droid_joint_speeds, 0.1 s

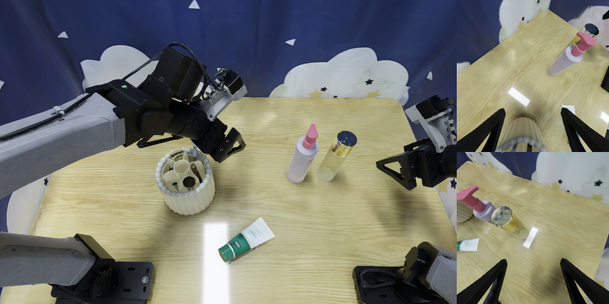R joints -23 52 42 -55 -36 -42, 223 -290 162, 54 42 -73, 50 -86 -13, 86. L joints -37 78 57 -30 16 6, 267 57 176, 33 -58 -74, -78 -62 14, 87. Camera -70 41 636, 53 2 -85, 2 -100 -1

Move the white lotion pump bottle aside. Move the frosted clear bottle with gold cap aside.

[0.00, 0.24, -0.31, 0.31, -0.47, -0.63, 0.07, -0.04, 0.55, -0.01, 0.69, 0.64, 0.56, 0.06]
